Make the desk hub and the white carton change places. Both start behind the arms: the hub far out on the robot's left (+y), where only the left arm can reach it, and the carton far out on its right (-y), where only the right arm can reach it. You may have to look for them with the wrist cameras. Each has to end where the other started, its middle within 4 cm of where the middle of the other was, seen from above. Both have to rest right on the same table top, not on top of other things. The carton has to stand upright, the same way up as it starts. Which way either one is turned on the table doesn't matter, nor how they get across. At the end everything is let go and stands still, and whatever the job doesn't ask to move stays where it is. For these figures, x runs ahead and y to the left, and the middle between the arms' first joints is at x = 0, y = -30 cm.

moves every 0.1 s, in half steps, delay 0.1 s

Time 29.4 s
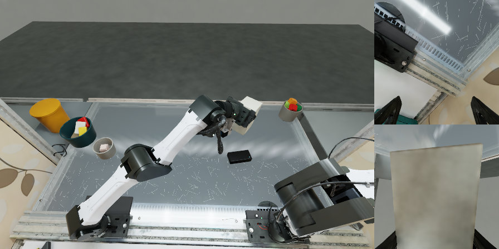C549 R563626371574551543445508583077 L618642289500600508583496555094

R581556425498544492490
R579554421498544490490
R577550417500546490490
R571548423500542490490
R569558417500546490490
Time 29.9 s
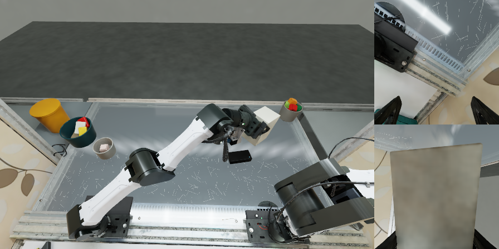C549 R575628358584547526466510593077 L618642289500600508583496555094

R569562413500548488490
R559554421500544490490
R559558415500546488490
R559564409500548488490
R549558421500542488490
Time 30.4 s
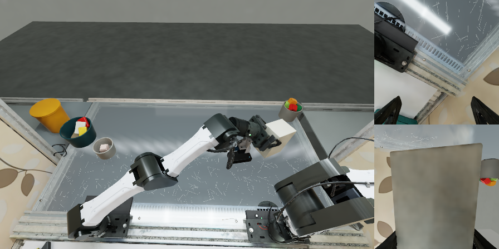C549 R584632346591541507488510599077 L618642289500600508583496555094

R543558423500542488490
R537556429502540488490
R533560435500538488490
R529568444500534492490
R523574448498532494490
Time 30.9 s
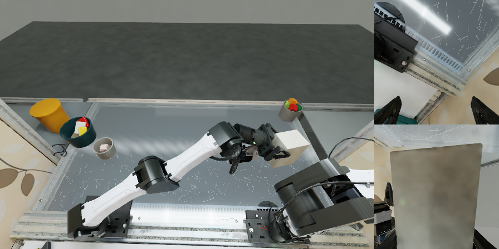C549 R589633336594533491507507600076 L618642289500600508583496555094

R519572454500530496490
R515558458500528494490
R515554460500526492490
R513548462500524492490
R513550462500524492490
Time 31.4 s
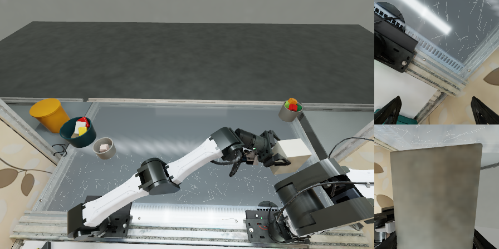C549 R591637332594529482517505598076 L618642289500600508583496555094

R513558460500524496490
R511558466498520498490
R510558470498516500490
R506548474496514500490
R506542478496512500490
